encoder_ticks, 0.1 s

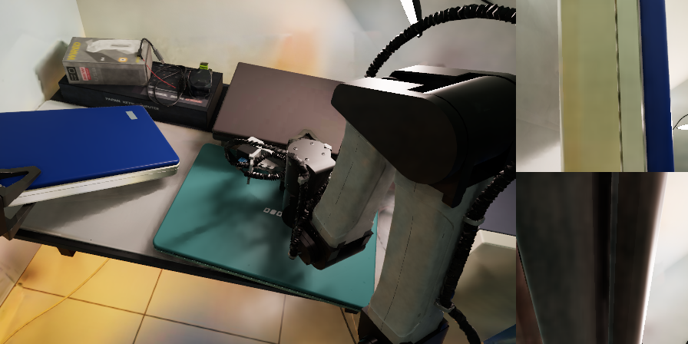R joints 16 108 16 81 35 -83, 374 -226 83, 93 -34 -16, 15 -6 99, 31. L joints 25 86 17 38 62 -56, 314 211 98, 74 -63 -25, 12 -24 96, 40. Camera -64 5 538, 62 -22 -75, -20 -97 11
2227,3281,2233,2967,2448,1100,31,2328,3027,2243,2478,2749,1410,40

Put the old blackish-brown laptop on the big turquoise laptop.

2227,3199,2237,2991,2467,1115,0,2327,3023,2242,2519,2744,1406,0
